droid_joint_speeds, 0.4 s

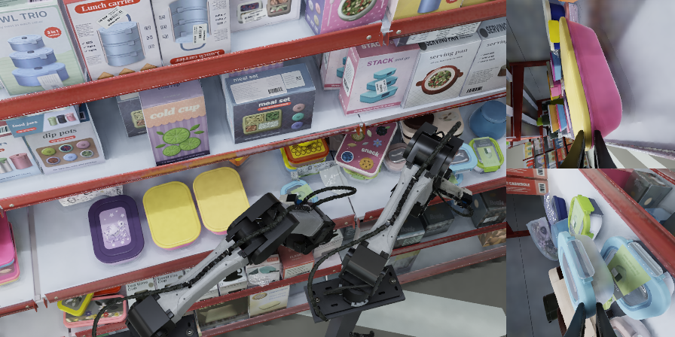R joints -48 148 52 67 8 95, 305 -610 106, 47 -74 -48, -26 41 -87, 12. L joints -65 173 119 -67 -62 -35, 303 -69 77, 71 59 -40, -29 -27 -92, 11. Camera -423 113 1562, 50 -13 -85, -25 -97 0

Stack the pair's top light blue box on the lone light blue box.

[0.00, 0.00, 0.00, 0.00, 0.00, 0.00, 1.00, 0.00, 0.00, 0.00, 0.00, 0.00, -0.01, 1.00]
